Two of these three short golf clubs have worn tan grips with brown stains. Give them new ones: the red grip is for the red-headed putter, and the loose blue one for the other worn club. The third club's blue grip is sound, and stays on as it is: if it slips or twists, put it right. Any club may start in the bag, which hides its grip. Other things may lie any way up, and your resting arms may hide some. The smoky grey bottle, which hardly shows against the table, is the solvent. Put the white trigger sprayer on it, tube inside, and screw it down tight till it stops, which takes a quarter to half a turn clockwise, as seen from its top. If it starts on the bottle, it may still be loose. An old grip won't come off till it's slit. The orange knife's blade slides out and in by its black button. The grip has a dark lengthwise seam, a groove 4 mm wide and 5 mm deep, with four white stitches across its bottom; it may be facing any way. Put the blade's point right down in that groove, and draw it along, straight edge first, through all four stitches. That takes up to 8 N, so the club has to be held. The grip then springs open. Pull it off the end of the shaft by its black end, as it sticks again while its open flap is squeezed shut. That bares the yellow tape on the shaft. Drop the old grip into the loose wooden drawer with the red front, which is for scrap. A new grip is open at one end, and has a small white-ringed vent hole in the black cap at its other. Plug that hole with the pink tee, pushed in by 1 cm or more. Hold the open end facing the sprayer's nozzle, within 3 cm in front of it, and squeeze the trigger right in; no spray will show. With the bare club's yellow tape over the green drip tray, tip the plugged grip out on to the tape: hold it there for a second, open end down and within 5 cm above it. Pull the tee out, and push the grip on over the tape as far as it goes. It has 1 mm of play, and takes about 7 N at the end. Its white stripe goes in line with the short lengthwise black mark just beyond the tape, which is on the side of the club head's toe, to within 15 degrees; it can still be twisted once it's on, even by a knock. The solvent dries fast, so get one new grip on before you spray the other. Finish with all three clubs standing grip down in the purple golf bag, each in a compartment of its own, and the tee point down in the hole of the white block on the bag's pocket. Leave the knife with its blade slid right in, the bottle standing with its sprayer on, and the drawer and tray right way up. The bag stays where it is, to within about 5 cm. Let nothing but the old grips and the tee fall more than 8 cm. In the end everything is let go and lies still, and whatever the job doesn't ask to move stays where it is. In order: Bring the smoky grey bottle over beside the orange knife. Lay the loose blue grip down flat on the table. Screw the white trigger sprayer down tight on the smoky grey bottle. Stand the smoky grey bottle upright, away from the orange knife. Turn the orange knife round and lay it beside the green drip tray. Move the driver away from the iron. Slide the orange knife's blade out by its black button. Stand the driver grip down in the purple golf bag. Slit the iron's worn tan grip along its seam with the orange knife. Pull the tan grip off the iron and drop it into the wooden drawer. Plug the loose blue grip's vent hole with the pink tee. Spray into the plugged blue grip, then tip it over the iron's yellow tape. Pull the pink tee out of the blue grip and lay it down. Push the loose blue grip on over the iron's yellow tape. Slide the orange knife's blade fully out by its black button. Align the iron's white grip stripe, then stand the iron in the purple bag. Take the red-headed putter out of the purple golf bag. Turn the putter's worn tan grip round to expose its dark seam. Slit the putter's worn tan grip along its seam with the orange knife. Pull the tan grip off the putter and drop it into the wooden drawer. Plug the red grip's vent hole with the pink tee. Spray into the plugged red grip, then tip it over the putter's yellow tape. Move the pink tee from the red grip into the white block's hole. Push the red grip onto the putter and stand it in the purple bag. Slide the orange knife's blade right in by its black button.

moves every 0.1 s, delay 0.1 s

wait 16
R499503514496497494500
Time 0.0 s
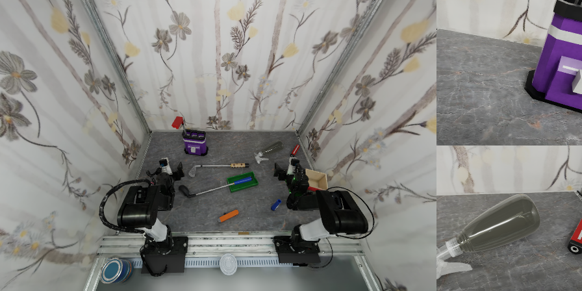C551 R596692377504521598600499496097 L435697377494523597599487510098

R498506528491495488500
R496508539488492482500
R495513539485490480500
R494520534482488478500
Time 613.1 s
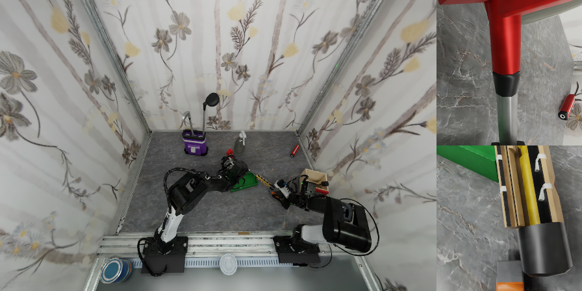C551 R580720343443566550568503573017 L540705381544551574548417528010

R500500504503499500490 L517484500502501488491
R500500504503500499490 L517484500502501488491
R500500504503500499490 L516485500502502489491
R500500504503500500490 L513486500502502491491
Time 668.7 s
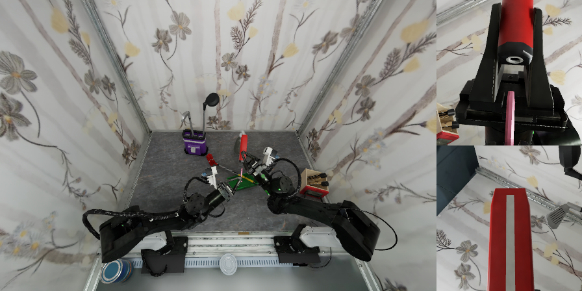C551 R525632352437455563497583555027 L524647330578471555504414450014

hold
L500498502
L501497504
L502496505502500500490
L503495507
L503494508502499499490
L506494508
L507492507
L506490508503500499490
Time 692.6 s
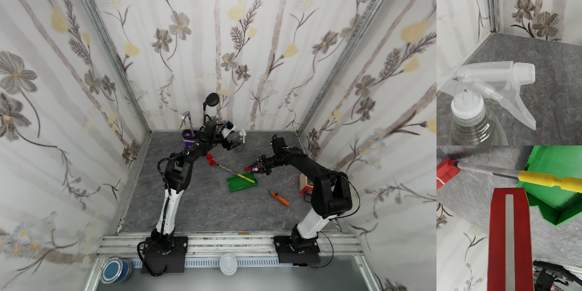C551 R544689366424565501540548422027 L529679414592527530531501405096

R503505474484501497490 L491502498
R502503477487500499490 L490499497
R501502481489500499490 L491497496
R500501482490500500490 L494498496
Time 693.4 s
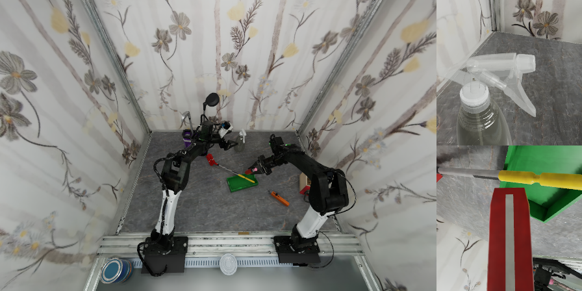C551 R544690363426567497541541419027 L525678414592527530531501405096

R499500484491500500490 L498501498
R499500484491500500490 L498502498
R499500484491500500490 L500502498
R499500484491500500490 L500502498
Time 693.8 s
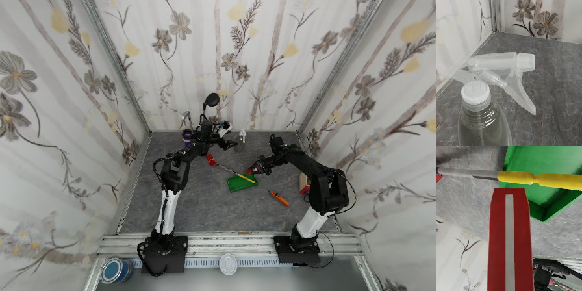C551 R545690363426568497541541419027 L524678413592527530531501405096

R499500484491500501490 L499502498
R499500485492500501490 L500502498
R500500488494500501490 L499502498
R500499490495500501490 L499502498
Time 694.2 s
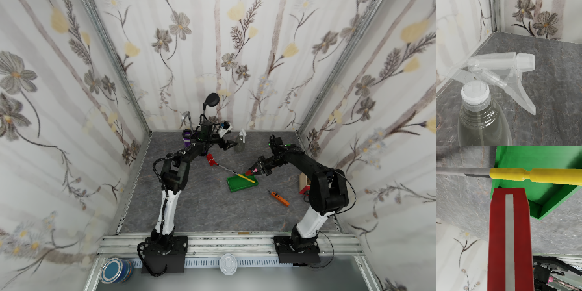C551 R544690361427568495541538417027 L524678413592527530531501405096

R499499490495500501490 L500502498
R499499490495500501490 L499502498
R499499491495500501490 L499502498
R499499491495500501490 L500503498
R499499491496500501490 L500503498
R499499491496500501490 L499502499
R499499491496500501490 L500502499
R500499492496500501490 L500502499
R500499492496500501490 L500502499
R500499492496500501490 L500502499
R500499492496500501490 L500502499
R500499492496500501490 L500502499
R500499492497500501490
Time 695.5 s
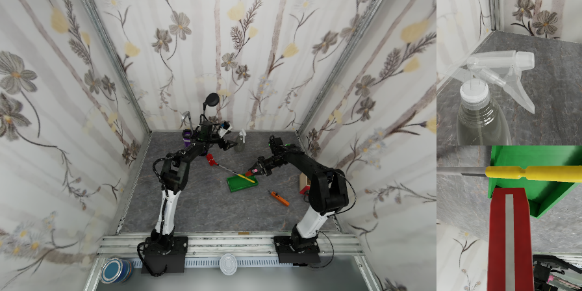C551 R545690360427568494541536416027 L524679413592527530531500405096

R499499494497500501490
R499499495
R499499496
R499499496
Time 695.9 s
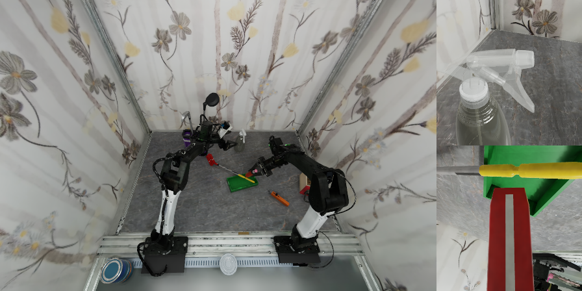C551 R545691360427568493541535416027 L524679413591527530531500405096

R499499497
R499499497
R499499497
R499499497
R499498497
R499499497
R499499497
R499499498
R499499498
R499499498
R499499498
R499499498
R499499498
R499499498
hold
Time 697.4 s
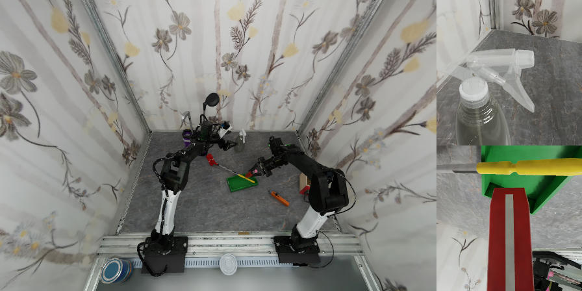C551 R544691359426567492541534415027 L524679413591527530531500405096

hold
hold
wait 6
R501490505502500500490 L510497490505499502460
R502482511 L521493480509497503460
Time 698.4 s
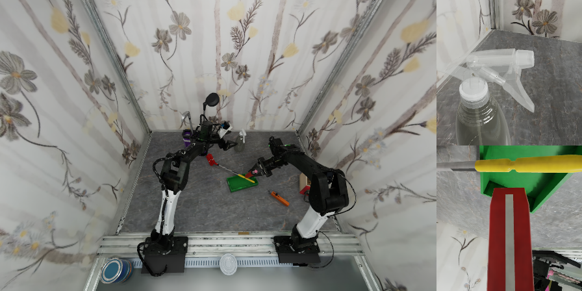C551 R544690359426567492541534415027 L524679413591528530531500405078

R502475515503500499490 L527489475513496505460
R504479528505501498490 L533482472517495504477
R507493535505501496490 L531481473519494504486
R509506540504502495490 L523484477519492504500
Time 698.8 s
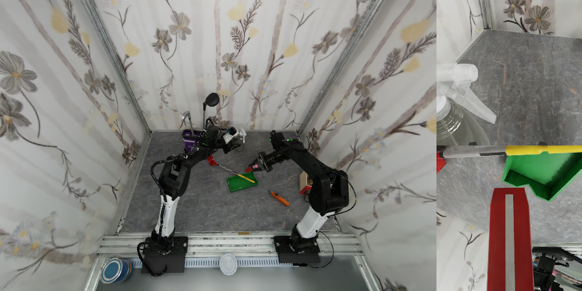C551 R543680365425567496540540418027 L533677400590530533531511406035

R513514544504502493490 L518484478519490504500
R516515546506503492490 L516484476520489503500
R516513546507502492490 L514484475519490502500
R516513543507502492490 L510483482517491501500
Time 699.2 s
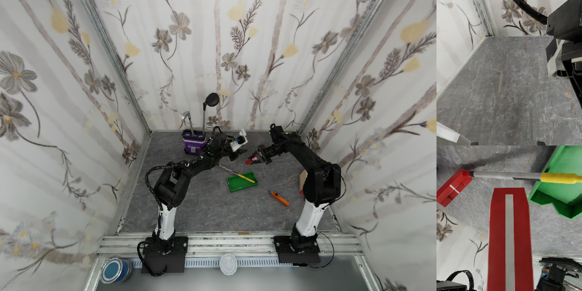C551 R545681377428569501539543418027 L540674388586529541534527410035

R515514539506502492490 L505485491514491500500
R515515533505502493490 L501488497511492499500
R513515525504501494490 L500492500508493499500
R513514523503501494490 L501493499507494499500
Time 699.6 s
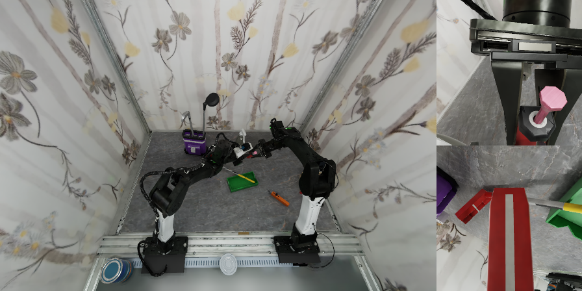C551 R547682386430571506539545420027 L541671383584526548537536415035

R512514522503501494490 L503492495507495499500
R511514521503501494490 L504492493507496499500
R510514516503501495490 L504492494507496499500
R509513513502500495490 L503492497506496499500
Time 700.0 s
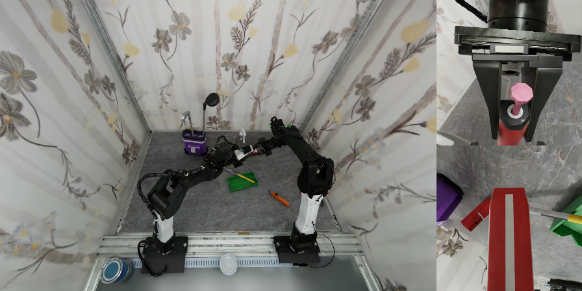C551 R548683389431572507539546420027 L541670380583524550539540417035

R509512512502500496490 L502493498505496499500
R509512512502500496490 L502494498505496499500
R509513511501500496490 L502494498505497498500
R508513511501500496490 L502495498504497498500
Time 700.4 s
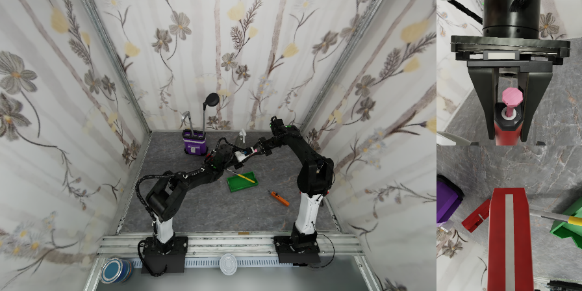C551 R548682389431572507540546421027 L541669378582523552540543419035

R508513511501500496490 L502495500504497498500
R508513510501501496490 L502495501503497498500
R508512510501501496490 L502495502503498498500
R508512510501501496490 L502495502502498498500
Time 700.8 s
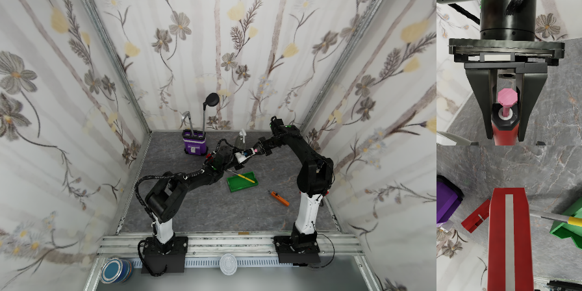C551 R548683389431572507540546421027 L541669378582523553540544420035

R508512510501501496490 L502496502502498498500
R508512510501501496490 L502496502502498498500
R508512510501501496490 L502496502502498498500
R507511510502500497490 L502496502502498498500
R505507507 L502496502502498498500
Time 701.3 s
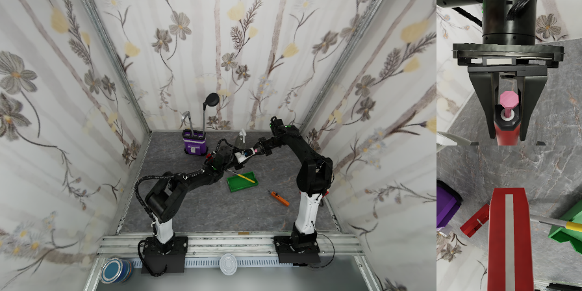C551 R550685390433574507540544420027 L542669378581522554541544420035

R502503505 L502497502
R501500503 L501499502
R500499503
R500499503 L501503501
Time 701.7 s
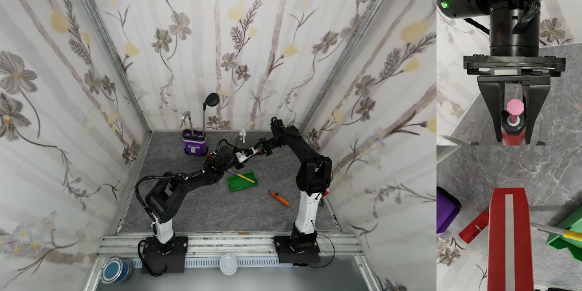C551 R551686391434574508541545420027 L542667378581520555542545421035

R500499503 L501503501
R500499503 L501503500
R500500502 L501504500
R500500502 L501504500
R500500502 L501504500
L501504500
L500504500
L500504501
L500504500
L500503501
L501503501
L501503501
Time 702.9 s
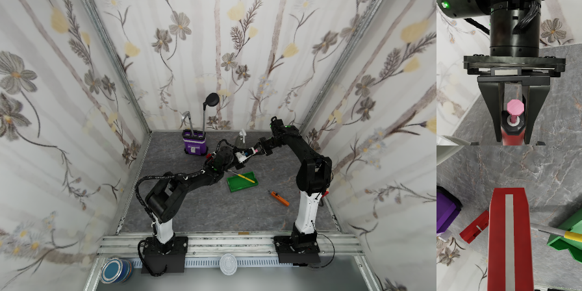C551 R550686392434574508541546421027 L542667378581519555543545422035

L500503501
L501503501
L501503501
L510506506500500500500
L517509510501500500500
L522510513502500500500
L521511514
L517507513
L514503513
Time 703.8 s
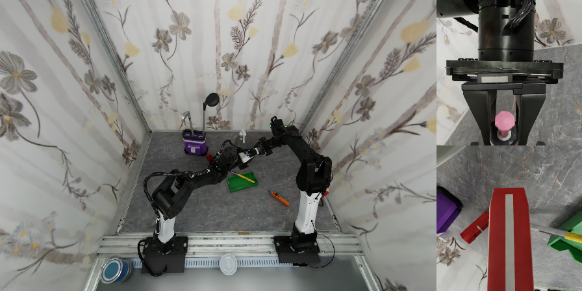C551 R550686392434574508541546421027 L548670380581519555542546422035

L513502512
L511504510502500500500
L510506509
L511507509
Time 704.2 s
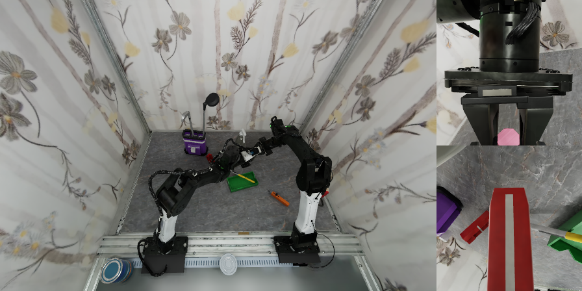C551 R550686392434574509541546421027 L550670382581518555543547422035

L512506510
L511505509
L508505508
L506505506
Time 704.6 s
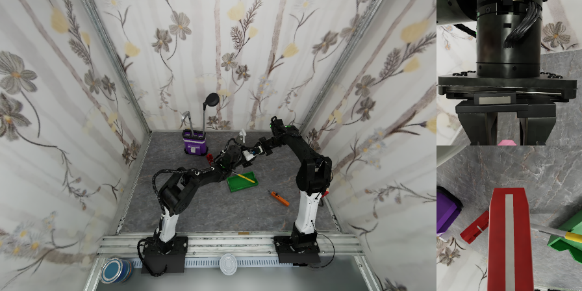C551 R550686392434574509541546421027 L552670384581517555543547423035

L505505506
L505506506
L505506505
L505507505
L504507505
L505507505
L505507505
L504507505
L504507505
L505507505
L505507505
L504507505
L504507505
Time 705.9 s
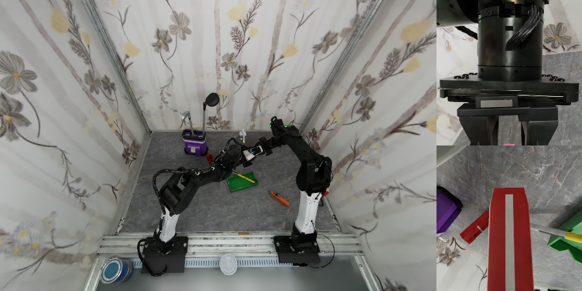C551 R550686392434574509541546421027 L552670384581517556543547423035

L504507505
L505507505
L505507505
L504506504
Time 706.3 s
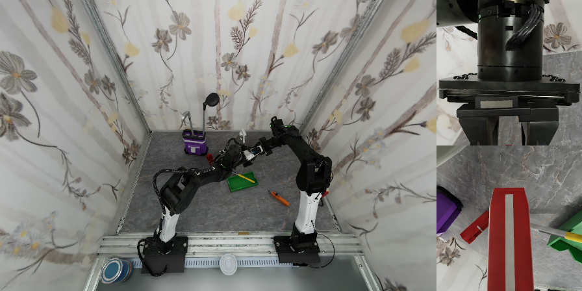C551 R550686392434574509541546421027 L552670384581517556543547423035

L503505503
L503504503
L503504503
L503504503
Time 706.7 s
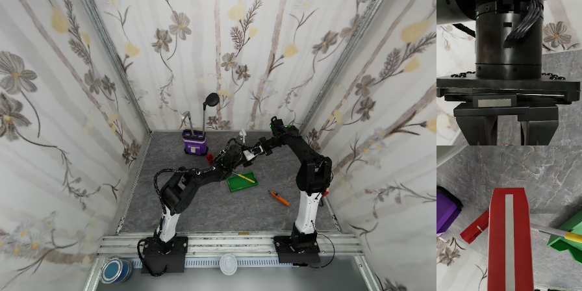C551 R550686392434574509541546421027 L552670384581517556543547423035

L503504503
L502504503
L501503502
hold
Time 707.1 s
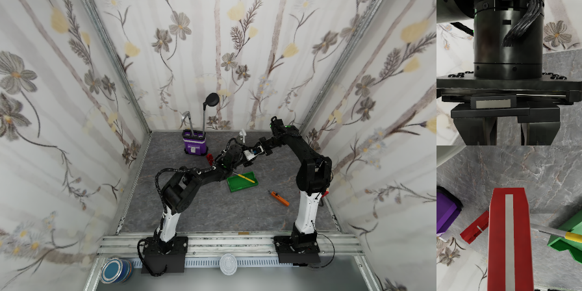C551 R550686392434574509541546421027 L553671385581518556542547423035

hold
L500500500500500501465
L500501500500500501465
L500502500499500501485
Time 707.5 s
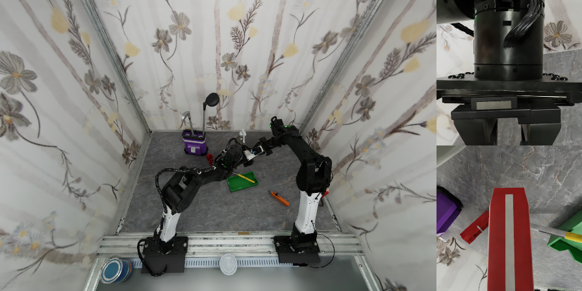C551 R551686392434574509541546421027 L553671385581517556542548423015

L500502500499500501486
L500502500499500500486
hold
hold
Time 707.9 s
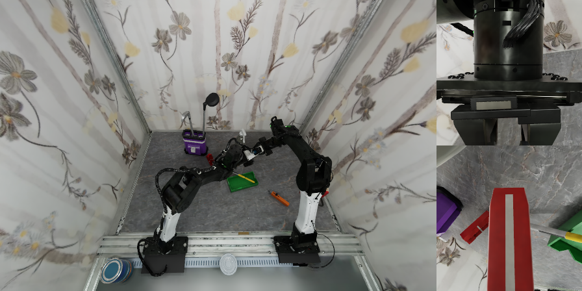C551 R551686392434574509541546421027 L553671385581517556542548423015

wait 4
L500496497
L500490493
L500485490
L500480487
L499474484
L499468482
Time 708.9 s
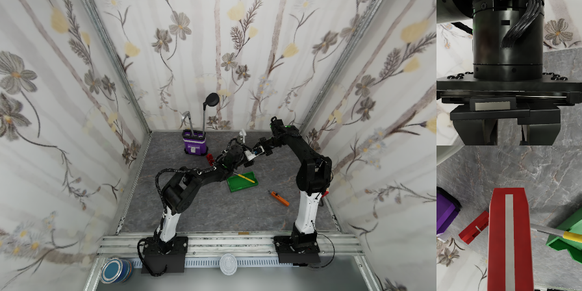C551 R551686391434575507541544420027 L553671384580519557543548423015

R500499503 L495466484500500499490
R501500505 L492466487500501499490
R502500505 L481477498498499500490
R502500505 L470488509496498501490
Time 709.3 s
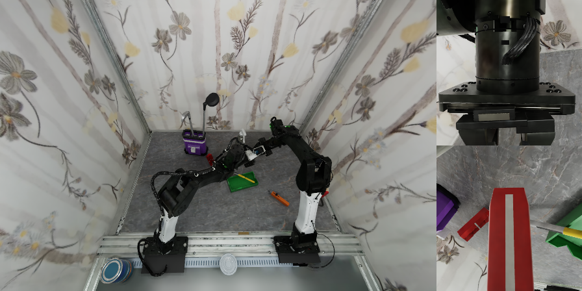C551 R550686390433574507541545421027 L553666381580520557542548423015

R503501504 L462497517495497501490
R503501504 L464500517495496502490
R503500501504499498490 L455506522494493503490
R503500498507497497490 L446512527493490504490
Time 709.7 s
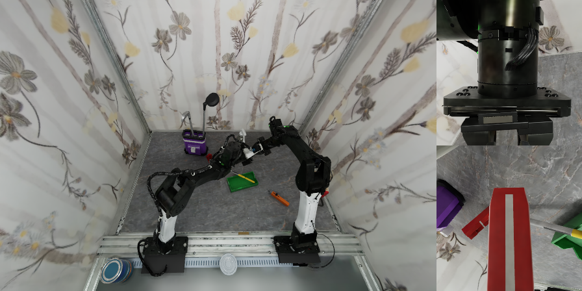C551 R548685392432573509542549423027 L551665382583520551539546420015

R501500495510495496490 L436517532492488505490
R506500494508496495490 L441516531492486506490
R509494492510496495490 L436517535493484506490
R511489490512496494490 L427517541493481507490
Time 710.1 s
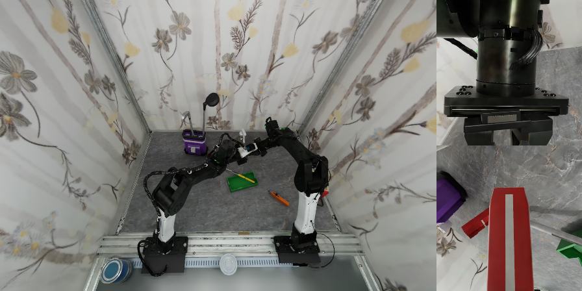C551 R543687393430571511546556431027 L546668383586522546535541416015

R513489488510497494490 L430517539494480507490
R516490489506499494490 L435517540495478508490
R518491488501500494490 L441517540496477508490
R516493484503499494490 L431523544494476509490
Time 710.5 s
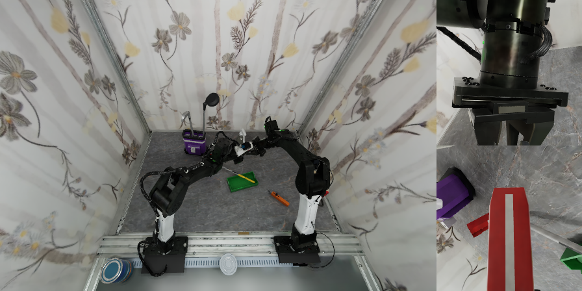C551 R542686394431571516549562439027 L542667384587522544533539414015

R515493483502499495490 L433522543494476509490
R515492482501499495490 L435521542495476509490
R515491482498500496490 L439519541496475509490
R515491482497500496490 L441518540497475509490
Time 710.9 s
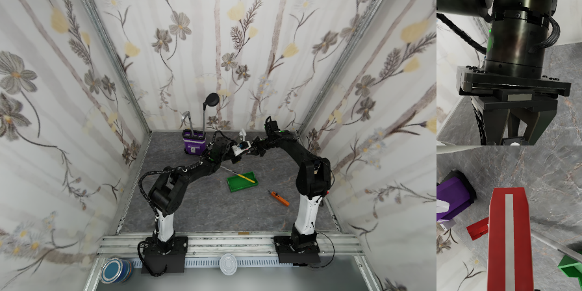C551 R542686395432571518551564443027 L540668384588523542532537413015

R515491481497501496490 L441518540497475509490
R515491481497501496490 L441518540497475509490
R515491481496501496490 L441518540497475509490
R515492481496501496490 L441518540497475509490
R515492481496501496490 L441518540497475509490
R515492481496501496490 L441518540497475509490
R515492481496501496490 L441518540497475509490
R515492481496501496490 L441518540497475509490
R515492481496501496490 L441518540497475509490
R500500500500500500490 L500500500500500500490
hold
L497500503
L496500504
L497500503
L499500501500500500490
L500500500
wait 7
R500500500
hold
hold
hold
hold
hold
L498497499
L498494497
L497492495
L497489493
L496487491
L496484489
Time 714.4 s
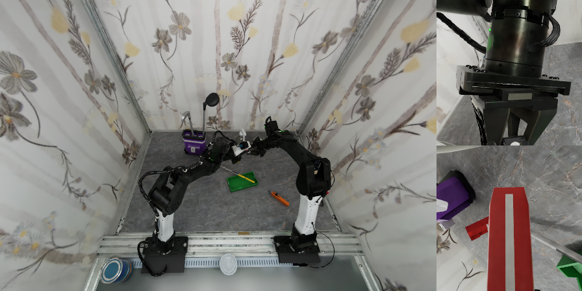C551 R542686394432571518551564443027 L540669384588524542532537413015

L495482488
L495481487
L496481486
L496483485
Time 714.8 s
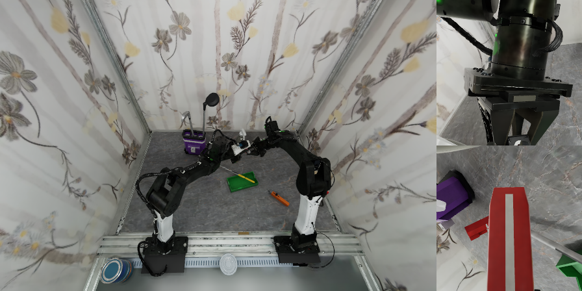C551 R542686394432571518551564442027 L539665384587524544534537413015

L496487487
L497490488
L498493489
L499494489
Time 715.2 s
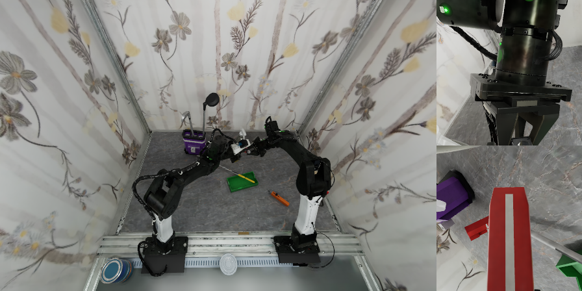C551 R542686394432571518551564442027 L538663383586524544534537414015

L499494489
L499493489
L499493489
L499493489
L499493489
L499493489
L499493489
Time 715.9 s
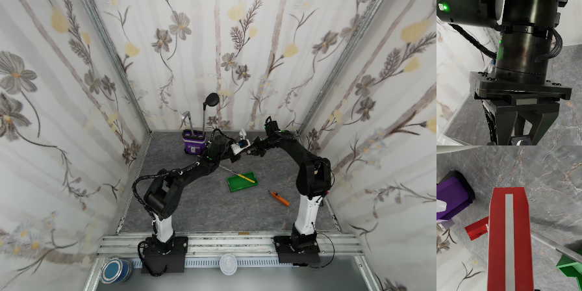C551 R542686394432571518551564442027 L538664383586524544534537414015

L500493490
L501495493
L501499496
L500503499
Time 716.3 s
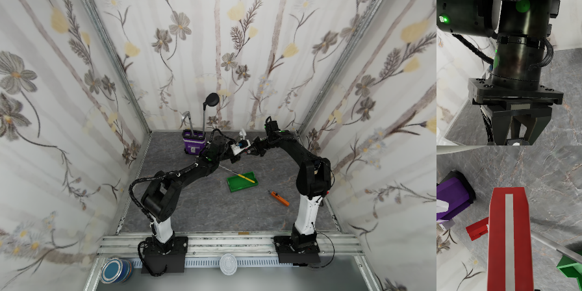C551 R542686394432571518551564443027 L538661381587523544534538414015

L500504499
L500503499
L500503500
L500502500
L500502500
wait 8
R498500496505497499490 L487505506497498502490
R495500493509495498490 L474508513494495505490
R494500489512493497490 L463511518492493506490
